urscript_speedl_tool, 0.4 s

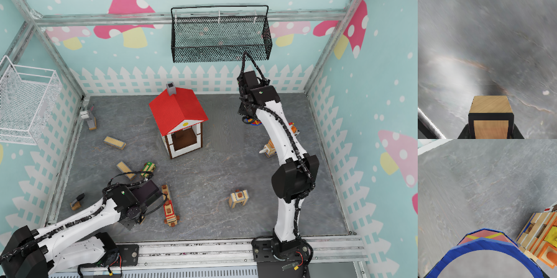R 193 769 572, 23 86 44, 91 -4 -41, 72. L -257 923 225, -19 97 14, 53 -2 85, 31. Camera 986, 1 86 51, 100 -2 0

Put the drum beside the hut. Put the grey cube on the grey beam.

speedl(in_tool([-0.086, -0.045, -0.069, 0.02, 0.00, -0.11]), a=5) # right
rq_move(169) # right
speedl(in_tool([0.002, 0.017, -0.041, -0.09, -0.08, 0.12]), a=5) # left
rq_move(255) # left
